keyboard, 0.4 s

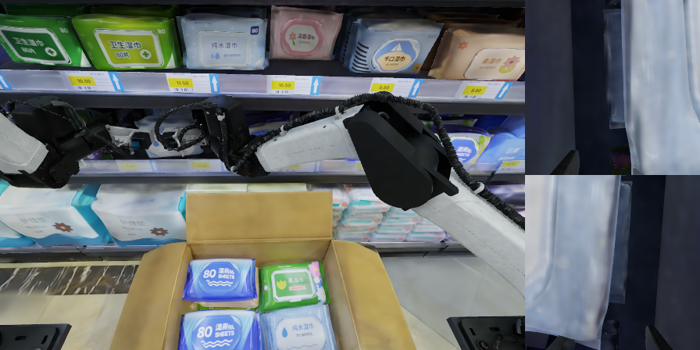R -152 327 547, -49 11 87, -6 -99 10, 50. L -316 317 535, 42 9 90, -5 100 -7, 51. Camera 431, 0 70 72, 100 -1 0

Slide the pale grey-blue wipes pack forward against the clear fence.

R> f1 x1 L> r1 x1
